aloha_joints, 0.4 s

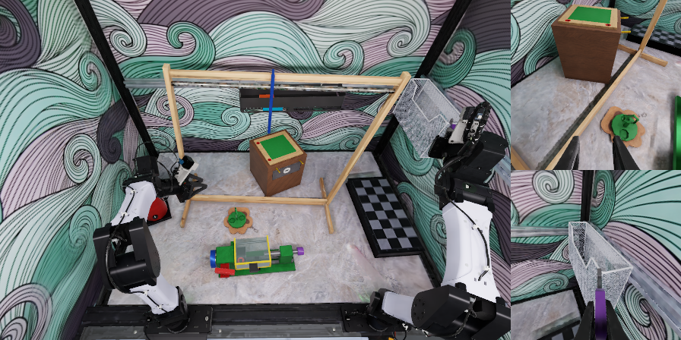R joints -25 72 78 -10 0 -9, 377 -477 453, 91 -42 -6, -41 -90 15, 7. L joints 15 94 70 -38 59 55, 386 256 210, 46 -77 -45, -85 -53 5, 30. Camera -128 68 888, 65 0 -76, -1 -100 0
[0.270, 1.642, 1.230, -0.668, 1.036, 0.953, 0.32, -0.444, 1.256, 1.368, -0.177, -0.002, -0.152, 0.08]

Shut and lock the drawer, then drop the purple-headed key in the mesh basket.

[0.270, 1.642, 1.230, -0.668, 1.036, 0.953, 0.32, -0.463, 1.427, 1.619, -0.320, -0.030, -0.055, 0.00]
